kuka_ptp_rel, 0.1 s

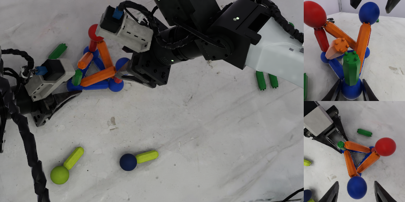R joints 43 107 86 -40 -13 -25, 311 41 120, 17 48 -86, 94 -33 1, 55. L joints -6 115 22 67 59 24, 304 128 25, 36 -90 -25, -93 -38 0, 33. Camera 3 201 728, 34 -30 -89, -11 -95 27

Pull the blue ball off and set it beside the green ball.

R: PTP_REL {A1 -0.11, A2 0.12, A3 0.09, A4 -0.08, A5 -0.15, A6 -0.22}
R: GRIP(55.2)
L: GRIP(0.0)
